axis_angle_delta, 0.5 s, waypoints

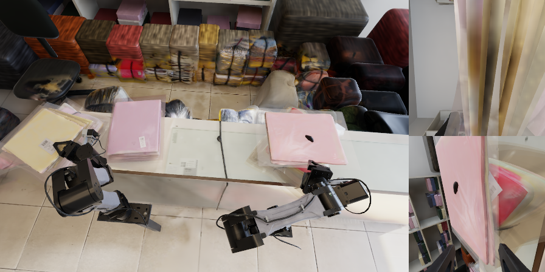R 182 -413 202, 80 -9 -59, -59 6 -81, 53. L 204 550 169, 31 95 -1, 5 -3 -100, 54. Camera -111 -38 937, 48 3 -88, 8 -100 1

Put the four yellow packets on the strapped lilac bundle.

right position: 0.0 0.0 0.0; rotation: 0.91 0.39 -0.13 0.1; gripper: 5.4
left position: -0.2 -0.6 -1.7; rotation: -0.87 0.48 -0.04 22.0; gripper: 7.2
